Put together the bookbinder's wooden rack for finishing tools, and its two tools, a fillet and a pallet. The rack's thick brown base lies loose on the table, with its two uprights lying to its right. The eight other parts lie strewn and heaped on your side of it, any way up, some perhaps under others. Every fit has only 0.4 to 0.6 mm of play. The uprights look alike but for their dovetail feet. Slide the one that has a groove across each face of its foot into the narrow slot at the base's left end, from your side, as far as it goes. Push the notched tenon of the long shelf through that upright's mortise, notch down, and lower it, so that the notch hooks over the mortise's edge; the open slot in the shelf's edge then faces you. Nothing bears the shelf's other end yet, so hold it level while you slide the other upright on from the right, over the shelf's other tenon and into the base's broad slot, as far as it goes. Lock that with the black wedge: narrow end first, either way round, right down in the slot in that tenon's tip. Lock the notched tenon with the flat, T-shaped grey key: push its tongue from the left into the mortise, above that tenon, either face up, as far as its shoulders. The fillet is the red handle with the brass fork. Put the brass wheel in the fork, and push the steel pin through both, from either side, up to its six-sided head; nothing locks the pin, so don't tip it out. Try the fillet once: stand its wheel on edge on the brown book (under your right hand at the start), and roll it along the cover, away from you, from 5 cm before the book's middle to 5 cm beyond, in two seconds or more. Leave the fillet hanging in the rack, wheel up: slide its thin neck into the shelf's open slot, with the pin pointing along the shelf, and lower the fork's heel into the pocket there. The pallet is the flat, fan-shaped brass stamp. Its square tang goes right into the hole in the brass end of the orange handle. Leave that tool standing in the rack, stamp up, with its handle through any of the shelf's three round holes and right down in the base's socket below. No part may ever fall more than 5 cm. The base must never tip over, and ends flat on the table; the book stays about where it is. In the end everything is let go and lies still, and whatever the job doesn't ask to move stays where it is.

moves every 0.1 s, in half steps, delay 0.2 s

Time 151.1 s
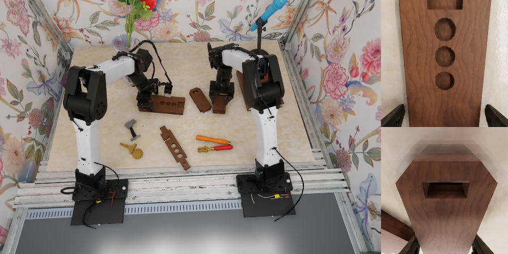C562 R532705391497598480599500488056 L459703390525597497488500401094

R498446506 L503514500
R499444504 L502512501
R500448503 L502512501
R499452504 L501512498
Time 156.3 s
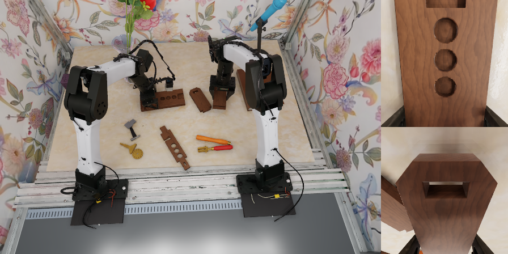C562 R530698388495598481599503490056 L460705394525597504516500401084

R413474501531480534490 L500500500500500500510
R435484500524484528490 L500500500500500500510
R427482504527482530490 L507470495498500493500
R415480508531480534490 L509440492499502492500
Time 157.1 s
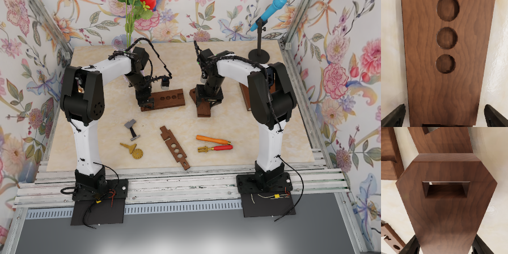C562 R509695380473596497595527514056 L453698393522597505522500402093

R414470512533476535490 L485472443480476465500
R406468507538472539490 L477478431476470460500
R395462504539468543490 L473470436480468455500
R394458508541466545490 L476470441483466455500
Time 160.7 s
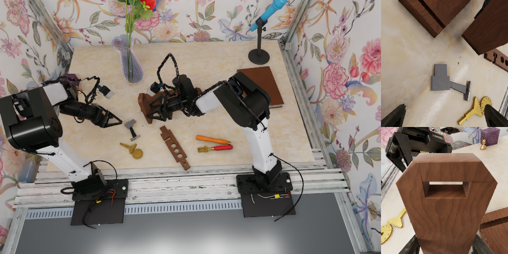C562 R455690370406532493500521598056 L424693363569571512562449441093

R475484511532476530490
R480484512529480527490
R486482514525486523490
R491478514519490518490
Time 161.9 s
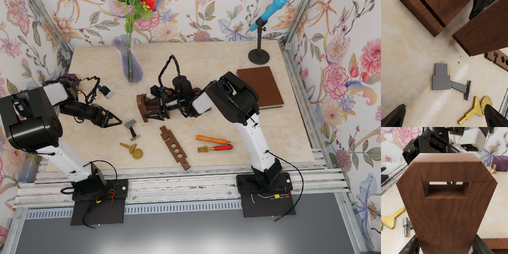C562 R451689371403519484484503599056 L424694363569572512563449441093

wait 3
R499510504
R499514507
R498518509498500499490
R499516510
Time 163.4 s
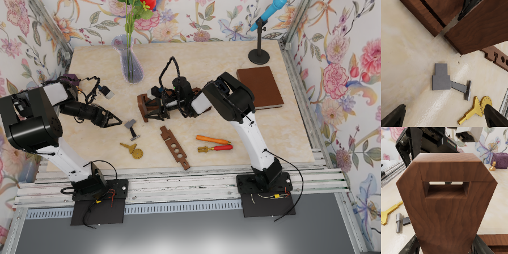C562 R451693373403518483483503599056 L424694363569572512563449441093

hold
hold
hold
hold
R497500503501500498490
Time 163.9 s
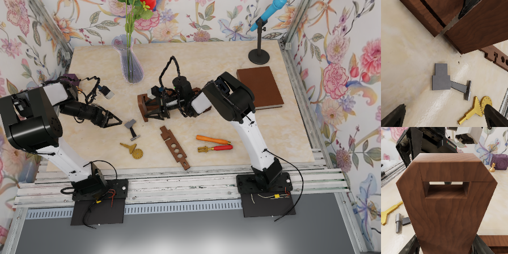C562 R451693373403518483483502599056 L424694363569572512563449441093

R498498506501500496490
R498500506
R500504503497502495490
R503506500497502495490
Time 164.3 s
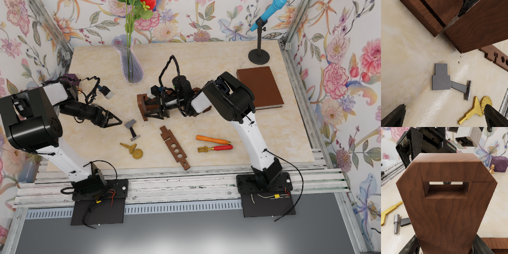C562 R450692374403518483483500599056 L424694363569572512563449441093

R503504500497502495490
R503504500495502496490
R503502500495502496490
hold
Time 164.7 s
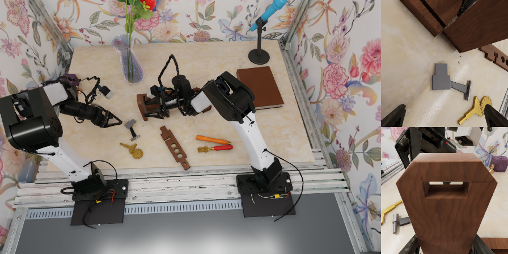C562 R450692374403519483483500598056 L424694363569572512563449441093

hold
hold
R500496503
R500494503
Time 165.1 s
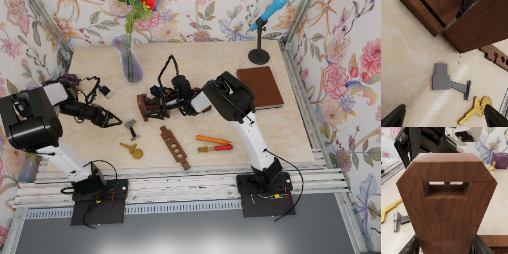C562 R450693374404520483483502598056 L424694363569572512563449441093

R500494503
R499494502
R500494500
R500494500
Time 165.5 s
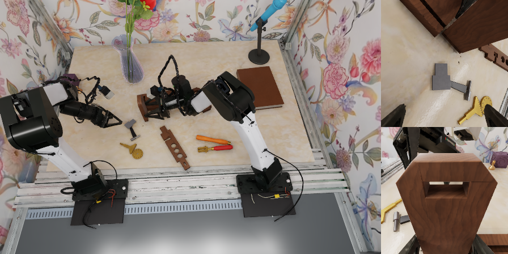C562 R450693374404520483483502599056 L424694363569572512563449441093

R500494500
R498492499
R498490499
R500492500
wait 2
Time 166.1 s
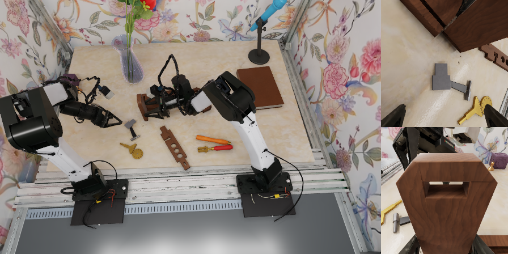C562 R450692375403520484484502599056 L424694363569572512563449441093

R501504498
R501504498
R501504498
R500504500
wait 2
R500504500
R500506500
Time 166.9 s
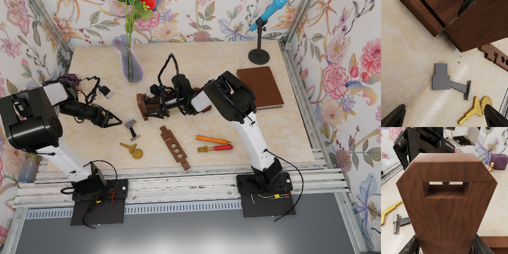C562 R450692375403520484484502599056 L424694363569572512563449441093

R500506500
R500506500
R500506500
R500506500
R500506500
R500504500
R499504502
R500504500
R500504500
R500504500
R500504500
R500504500
hold
R500504500
R500504500
R500504500
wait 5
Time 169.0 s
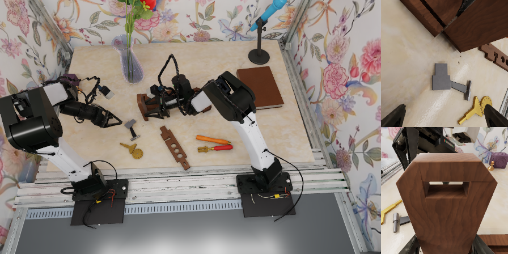C562 R450692375403520484484502599056 L424694363569572512563449441093

R498498506
R497498513
R495498512
R497498513
R498500514
R498502512
R499502507
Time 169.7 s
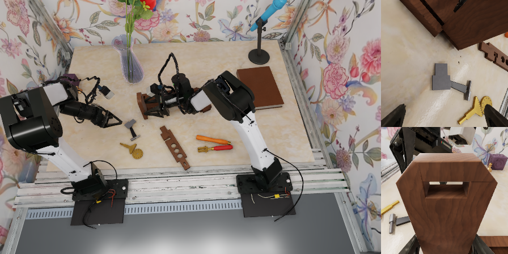C562 R450692377403519484484502599056 L424694363569572512563449441093

R499500502
hold
hold
R500500500500498497519
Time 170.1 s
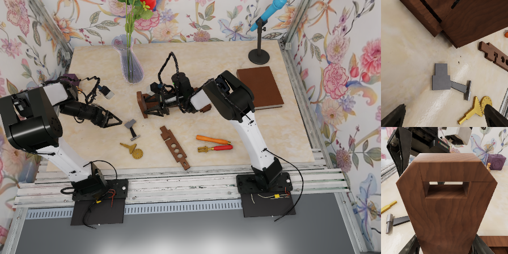C562 R450692378403519484484502599056 L424694363569572512563449441093

R500500500500498497519
R500500500500500500517
R501504498
R501504498
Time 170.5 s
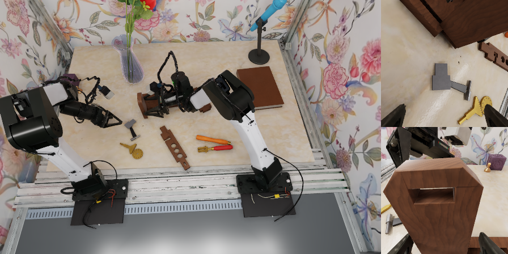C562 R449692378403520483483501599073 L424694363569572512563449441093

R503504497
R530500499500500497500
R558494502
R566498477512508489460
R558488452524516484460
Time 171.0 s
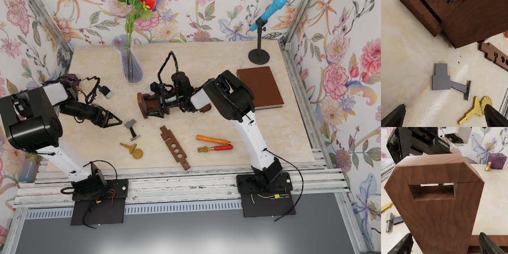C562 R453695378404521483484504599073 L424694363569572512563449441093

R530484439536518478460
R506492443542518475465
R490506463544518469474
R488522477542522465500
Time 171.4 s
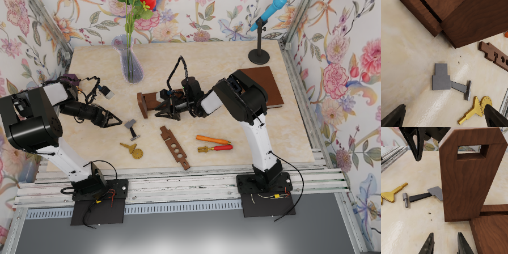C562 R461694369405531492490495599004 L424694363569572512563449441093

R481524495541522464500
R479522503538520464500
R482514509532516472500
R480500517529512478500
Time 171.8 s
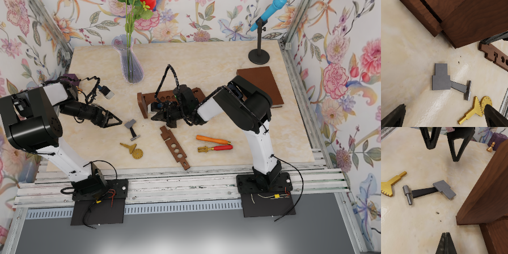C562 R457700364413549506494477597000 L424694363569572512563449441093

R482490521524510484500
R481488520522508487500
R480490512519506487500
R481496507516506487500
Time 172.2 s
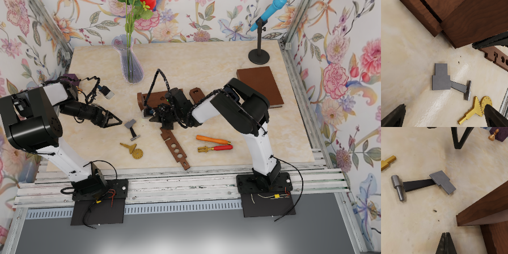C562 R455700366417555514495469595000 L424694363569572512563449441093

R479500506514504486500
R484500507512504489500
R491502505509504492500
R496508502506504492500
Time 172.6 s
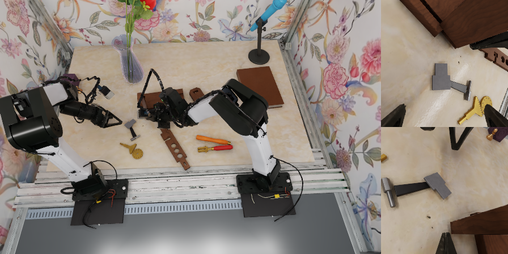C562 R452699367420557518494463593000 L424694363569572512563449441093

R497510500504502493500
R497508497
R496506499
R496504499
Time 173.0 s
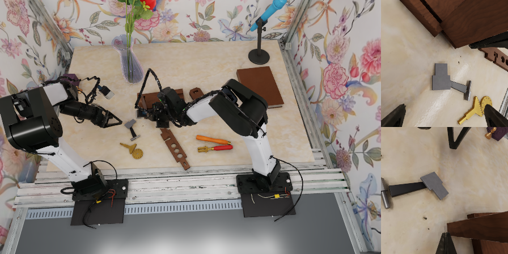C562 R452700367422559520494461592000 L424694363569572512563449441093

R496502499
hold
hold
hold
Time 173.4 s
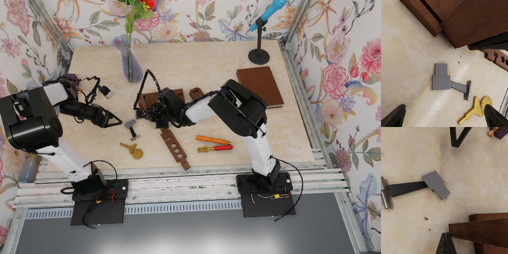C562 R451700367423560521494461592000 L424694363569572512563449441093

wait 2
R492498506499502504500
R486498514498502506500
R484496523498502506500
R487494528498502506500
R491492529496500505500
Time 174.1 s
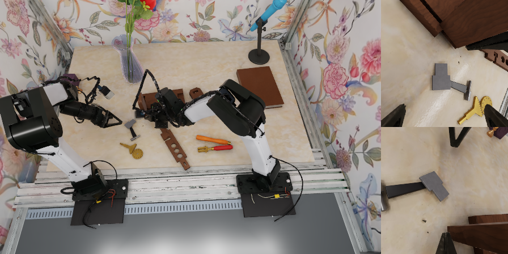C562 R450701368423560521494460592000 L424694363569572512563449441093

R496494530
R499492538
R503492547
R504492548
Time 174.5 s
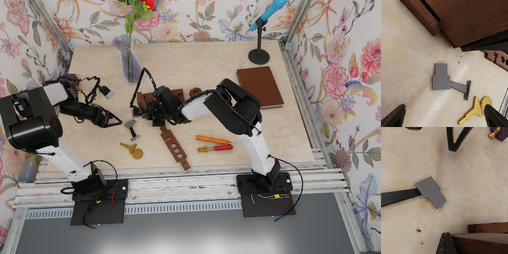C562 R447701371422559518493462592000 L424694363569572512563449441093

R503494547
R504498539
R501500533
R503502528
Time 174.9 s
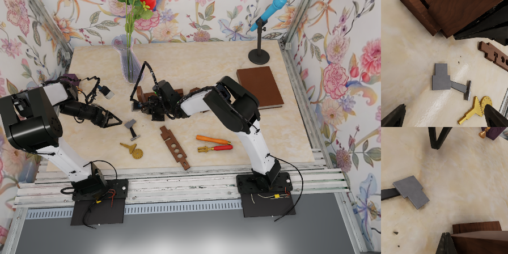C562 R447700377421558521495461592000 L424694363569572512563449441093

R504502527
R504502524
R505502522
R505502522
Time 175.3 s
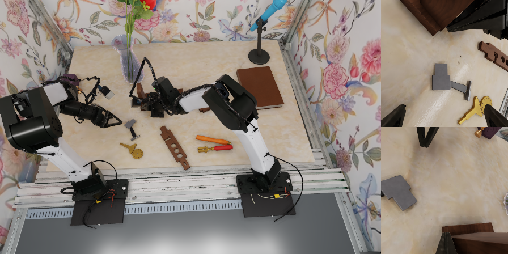C562 R446700380421558521495461592000 L424694363569572512563449441093

R505502522
R506502518
R508504512
R509504508
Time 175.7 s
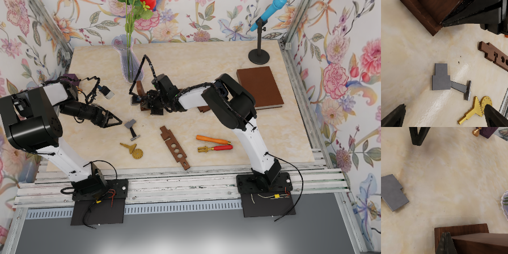C562 R445700383421558521495461592000 L424694363569572512563449441093

R508504506
R508502506
R508502506
R506502505
R505502504
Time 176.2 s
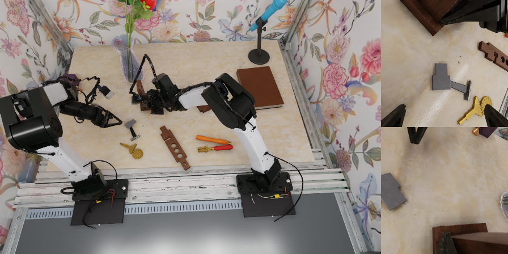C562 R446700383421559520495462592000 L424694363569572512563449441093

hold
hold
hold
hold
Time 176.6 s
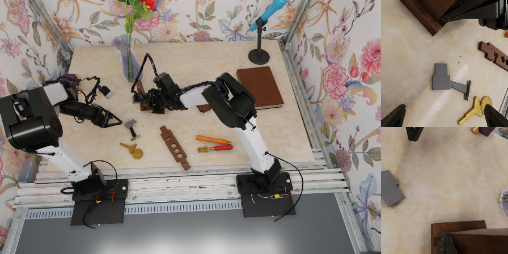C562 R446700384421559520495462592000 L424694363569572512563449441093

R499500504501504498500
R501500508501506498500
R501498508501506498500
R501500508501506498500
R501498508501506498500
R501500508501506498500
R501500508501506498500
R501498508501506498500
R502498507
R501498506
R501498506
R501498506
R501498506
R501498506
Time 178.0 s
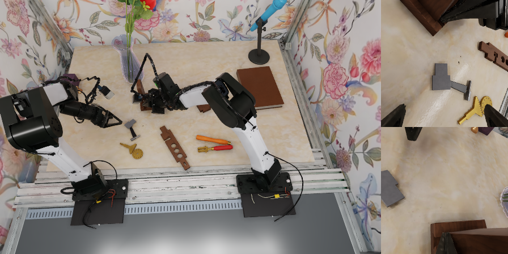C562 R446700384422559520496463593000 L424694363569572512563449441093

R501498506
R501498506
R502498504
R502498504
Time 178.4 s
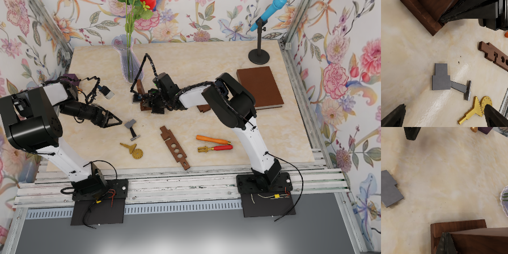C562 R446700384422559521496462593000 L424694363569572512563449441093

R502498504
R502498504
R500498503
R500498503
R500498503
R500498503
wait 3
R503480481 L511492478505516497500
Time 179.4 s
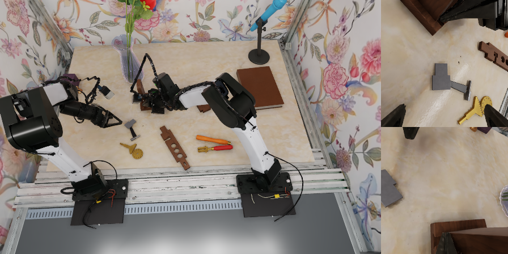C562 R446700384422559521496462593000 L424694362569572512562450440093

R506460461 L522484455511532496500
R530446452497504495500 L532478443512542495500
R549430444491504492500 L540476437515546494500
R546434448488500495500 L534474447514540496500
R557456444482500490500 L533476452514538496473
